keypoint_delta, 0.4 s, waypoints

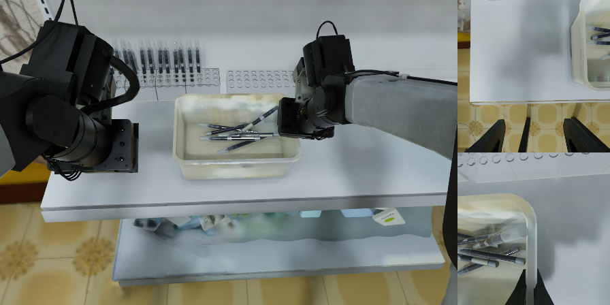R 137 497 434, -17 85 51, 99 16 5, 7. L -170 403 289, -3 88 47, 100 1 5, 62. Camera 561, 2 81 59, 100 -2 0

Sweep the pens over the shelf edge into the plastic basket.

R500505500505502498491500498 L500500500495500500504500500
